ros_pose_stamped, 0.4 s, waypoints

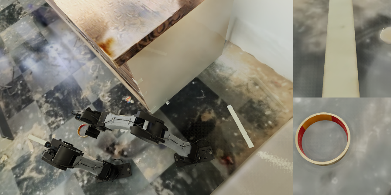R 258 283 102, 29 58 -76, 89 -45 0, 91. L 195 542 13, 43 73 -53, 86 -51 -1, 25. Camera -169 -163 1107, 46 10 -88, -16 -97 -20
right_pose: {position: {x: 0.2584, y: 0.2826, z: 0.1021}, orientation: {x: -0.798, y: -0.493, z: -0.295, w: 0.183}}
right_gripper: {position: 0.0915}
left_pose: {position: {x: 0.1952, y: 0.5420, z: 0.0126}, orientation: {x: -0.760, y: -0.432, z: -0.420, w: 0.244}}
left_gripper: {position: 0.0246}

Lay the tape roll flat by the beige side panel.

right_pose: {position: {x: 0.2590, y: 0.3170, z: 0.0633}, orientation: {x: -0.795, y: -0.497, z: -0.294, w: 0.185}}
right_gripper: {position: 0.0922}
left_pose: {position: {x: 0.1957, y: 0.5439, z: 0.0267}, orientation: {x: -0.764, y: -0.431, z: -0.419, w: 0.235}}
left_gripper: {position: 0.0519}
